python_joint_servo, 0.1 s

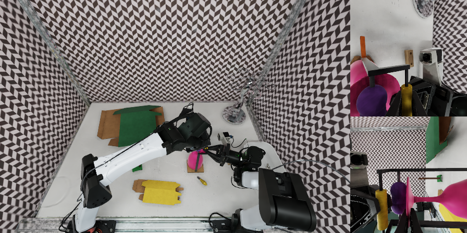R joints -11 88 19 77 -82 97, 276 -184 179, 32 95 1, 1 1 -100, 5. L joints -60 121 120 -47 -2 -67, 293 -176 217, 36 -57 -74, 2 -79 61, 14. Camera -42 -53 797, 64 0 -77, 0 -100 -1
right.servo_j([-0.185, 1.540, 0.326, 1.345, -1.435, 1.688])
right.gripper.move(0.005)
left.servo_j([-1.046, 2.112, 2.099, -0.818, -0.028, -1.170])
left.gripper.move(0.014)

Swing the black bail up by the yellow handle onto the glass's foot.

right.servo_j([-0.187, 1.578, 0.313, 1.324, -1.462, 1.712])
right.gripper.move(0.000)
left.servo_j([-1.049, 2.134, 2.102, -0.769, -0.006, -1.172])
left.gripper.move(0.010)
